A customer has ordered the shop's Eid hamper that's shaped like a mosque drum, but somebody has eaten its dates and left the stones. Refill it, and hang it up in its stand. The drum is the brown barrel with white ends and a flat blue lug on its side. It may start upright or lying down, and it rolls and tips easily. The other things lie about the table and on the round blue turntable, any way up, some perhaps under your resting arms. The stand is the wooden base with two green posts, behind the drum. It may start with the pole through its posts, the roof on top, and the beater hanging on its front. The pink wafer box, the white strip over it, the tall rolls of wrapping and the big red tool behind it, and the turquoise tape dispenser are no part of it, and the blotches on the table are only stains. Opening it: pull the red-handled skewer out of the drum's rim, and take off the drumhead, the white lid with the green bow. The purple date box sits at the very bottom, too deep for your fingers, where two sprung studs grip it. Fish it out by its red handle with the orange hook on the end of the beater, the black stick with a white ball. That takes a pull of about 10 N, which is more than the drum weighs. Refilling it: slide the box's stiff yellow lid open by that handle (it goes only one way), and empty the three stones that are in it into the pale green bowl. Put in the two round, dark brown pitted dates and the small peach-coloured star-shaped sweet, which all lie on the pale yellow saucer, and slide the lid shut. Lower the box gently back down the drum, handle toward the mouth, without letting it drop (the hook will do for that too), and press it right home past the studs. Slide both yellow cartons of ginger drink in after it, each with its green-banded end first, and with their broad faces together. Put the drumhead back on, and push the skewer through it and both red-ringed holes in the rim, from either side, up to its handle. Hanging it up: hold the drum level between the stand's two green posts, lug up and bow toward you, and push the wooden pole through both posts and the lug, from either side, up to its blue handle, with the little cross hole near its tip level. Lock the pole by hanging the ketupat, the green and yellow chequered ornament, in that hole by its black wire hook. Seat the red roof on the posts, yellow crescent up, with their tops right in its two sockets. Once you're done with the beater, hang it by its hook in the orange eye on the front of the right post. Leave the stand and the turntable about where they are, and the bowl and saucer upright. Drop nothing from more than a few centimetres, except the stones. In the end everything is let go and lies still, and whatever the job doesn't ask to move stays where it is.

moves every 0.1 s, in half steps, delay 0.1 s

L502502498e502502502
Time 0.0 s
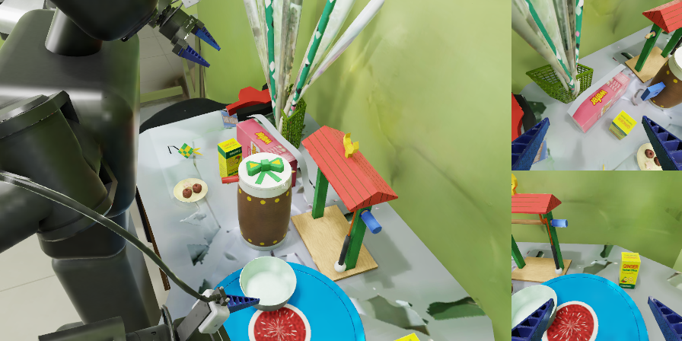C541 R514650328586524544546499411104e398591289 L478623503580557483481497402104e366582483

L505506493496502499500e503510505
L513510482494506497500e508522511
L521514473492508497500e514534516
L526518464488512496500e519542521
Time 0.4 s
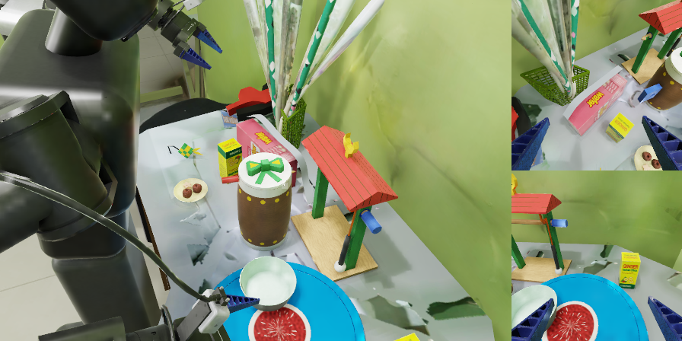C541 R514650328586524544546499411104e398591289 L479624502580556480479495402104e367584484

L532522452486516496500e526550526
L537524445486518496500e534556528
L543522434485522496500e542560531
L546522424485526496500e552564533
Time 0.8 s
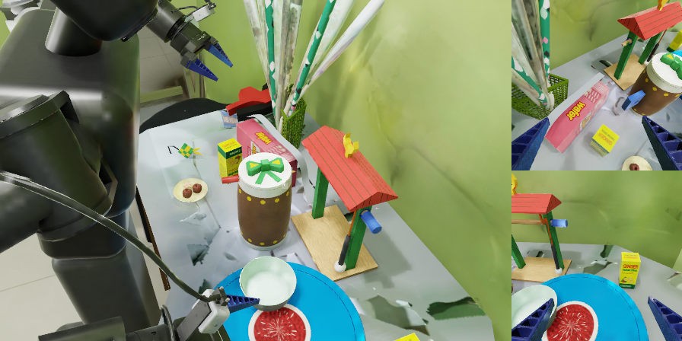C541 R514650328586524544546499411104e398591289 L487629491579551465467486407104e373595489

L547520418486528498500e561564534
L549518411488532498500e572560534
L548514402492534499500e580556533
L545512398494536499500e586550530
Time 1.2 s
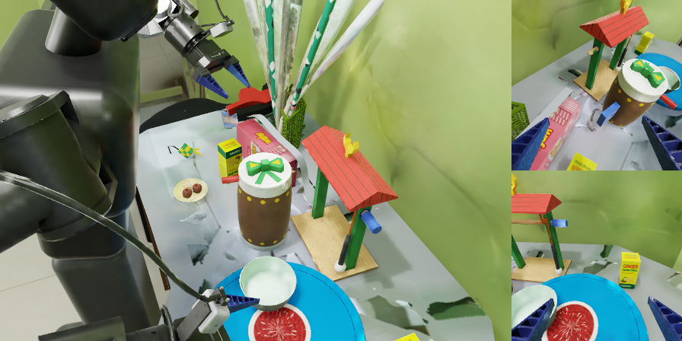C541 R514650328586524544546499411104e398591289 L496634473570546445448478417104e386608496

L539508397498540498500e593542529
L532508400502540500500e599534526
L528508401508540501500e604526523
L521508406512540500500e606516519
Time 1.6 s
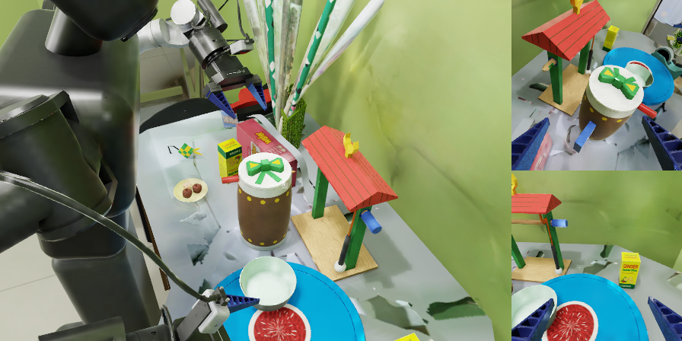C541 R514650328586524544546499411104e398591289 L503636452551546428428478435104e405616501

L516506415514540500500e603506514
L512508427518536501500e602496510
L510510439522534500500e598488508
L506512448524532500500e592480505
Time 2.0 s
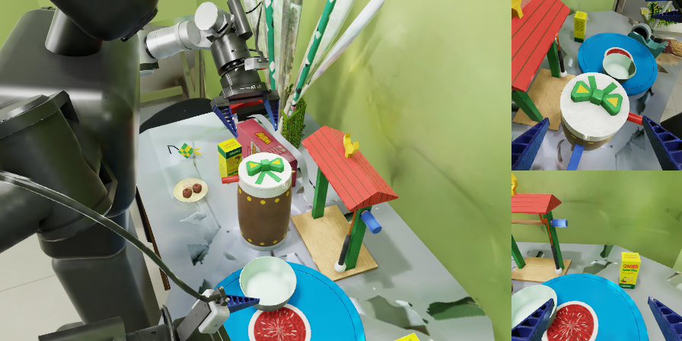C541 R514650328586524544546499411104e398591289 L506638436530555422412484454104e426617504

L506510460527528498500e585474501
L506510473529524498500e577470500
L507510483527520498500e569468497
L508508489525518496500e559468495
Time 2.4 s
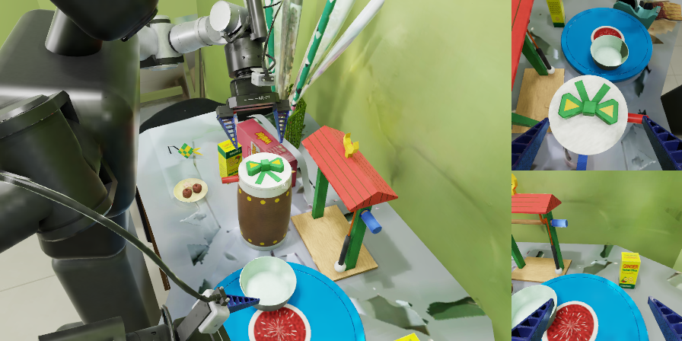C541 R514650328586524544546499411104e398591289 L507641428516569430405492470104e443612504

L509506495525514496500e551470496
L510504500521512497500e543472495
L508504503516510499500e531476497
L507504505512506498500e521482497
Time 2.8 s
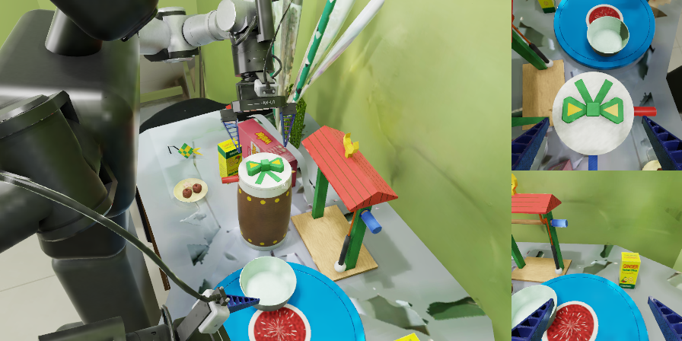C541 R514650328586524544546499411104e398591289 L509642427511579440402498479104e453607503

L504502503509502497500e510488500
L502500502e504494501
hold
hold
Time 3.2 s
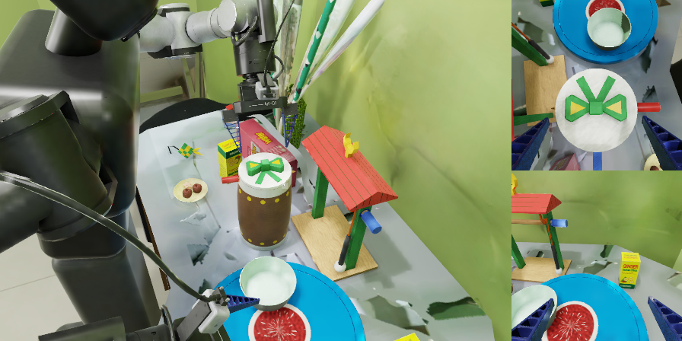C541 R514650328586524544546499411104e398591289 L510642427511582444402500481104e455605503

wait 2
L500510502
L500520502
L498524498
L499522496498502502500
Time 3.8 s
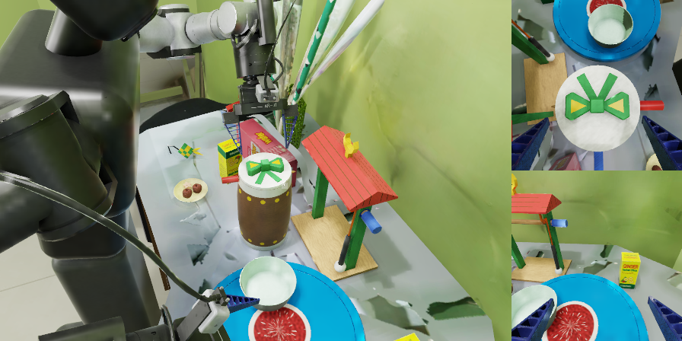C541 R514650328586524544546499411104e398591289 L510644428512582444402501480104e455605503

L499516496
L499514496
L499514494
L499514492
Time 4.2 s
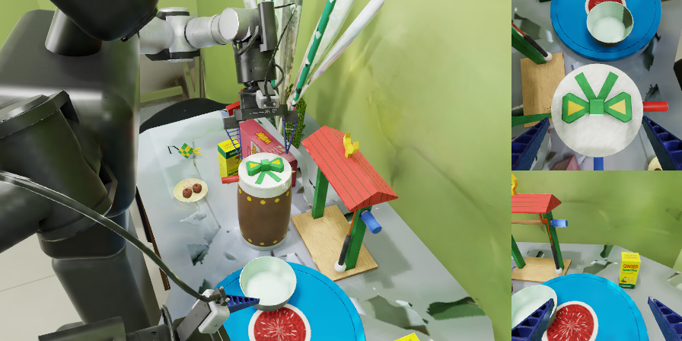C541 R514650328586524544546499411104e398591289 L510647428511582444402500481104e454607503

L499514492
L499512492
L499510492
L501510492
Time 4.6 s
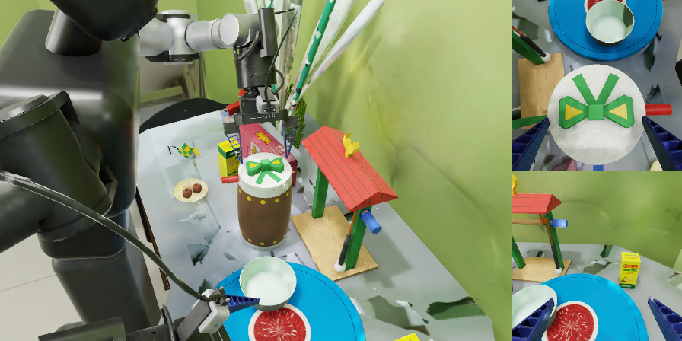C541 R514650328586524544546499411104e398591289 L510650426511582444402500481104e454608502

L501510494
L499508494
L499506494
L499506494
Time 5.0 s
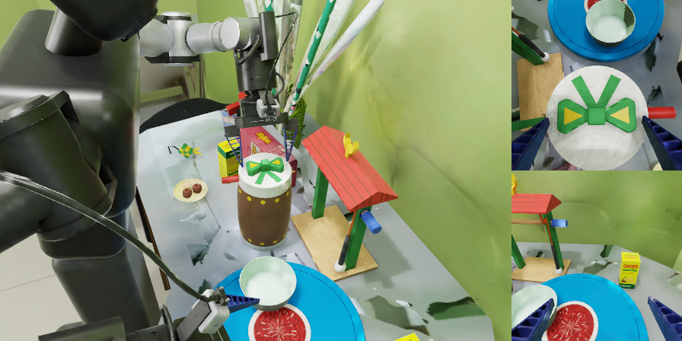C541 R514650328586524544546499411104e398591289 L510651425511582444402500481104e454609501

L499506494
L499508494
L499506494
L499502496500500502467
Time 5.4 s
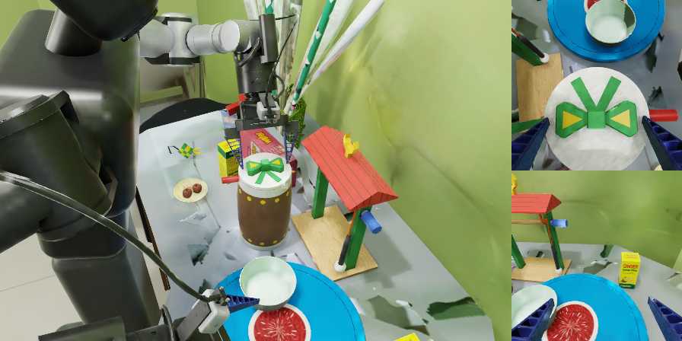C541 R514650328586524544546499411104e398591289 L510652425511582444402500481104e454610501

L500502498500500502467
L500500498500500500480
L500500498500500500488
L500500498500500500487
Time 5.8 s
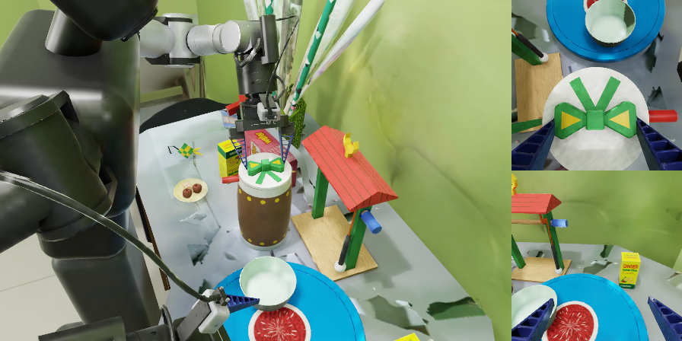C541 R514650328586524544546499411104e398591289 L510652425510582444402499481084e455610501

L500500498500500500488
L500496498500496500490
L500492498500490500490
L500496500498492500490
L500502498498494500490
L500504498
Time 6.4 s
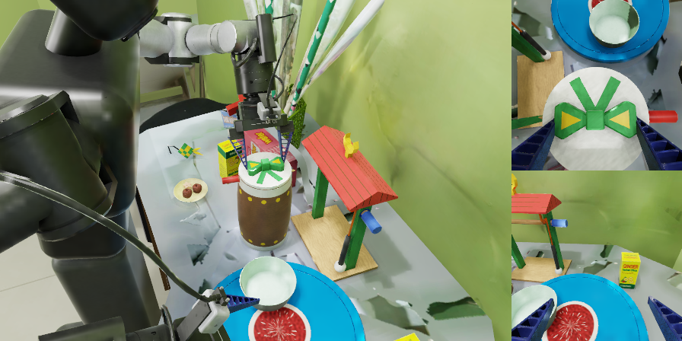C541 R514650328586524544546499411104e398591289 L510652425513582445403499477084e454610501

hold
hold
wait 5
R504500501e502502498
R514500500506504501500e507510497
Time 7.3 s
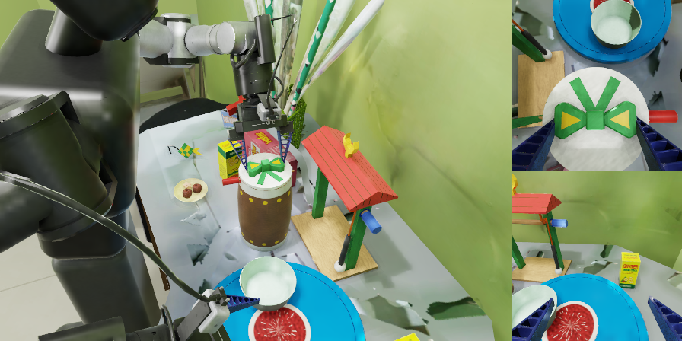C541 R514650328586524544546499411104e398592289 L510652424514582444403499475084e454610501

R526500500512508502500e513520494
R536504504514510504500e520530491
R545508509517512507500e528538488
R550510518524512512500e537544486
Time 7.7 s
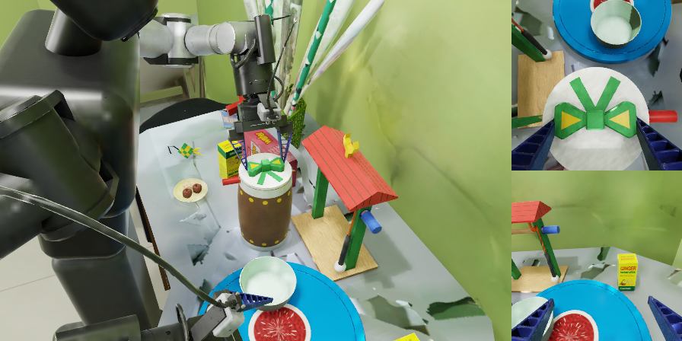C541 R520650328589523540540507409104e401597287 L510652424514582444403499475084e454610501

R550516530526510514500e543548485
R548520542527508519500e551552486
R543524558529502523500e559552487
R534524576528496527500e565550488
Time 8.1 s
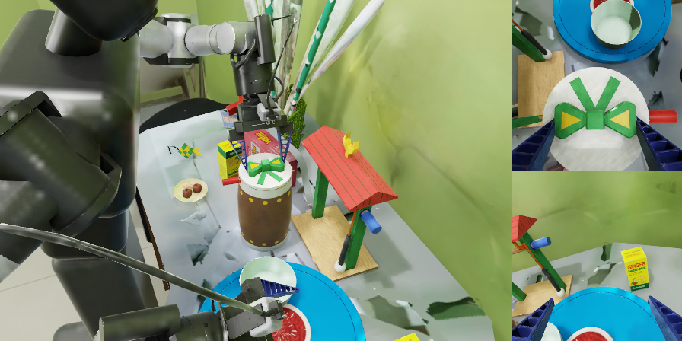C541 R529654333589526538531527409104e409605285 L510652424514582444403499475084e454610501

R522526593528490531500e568550493
R507522608525482532500e572544493
R492516616523476532500e576538496
R475508620519472531500e575532498
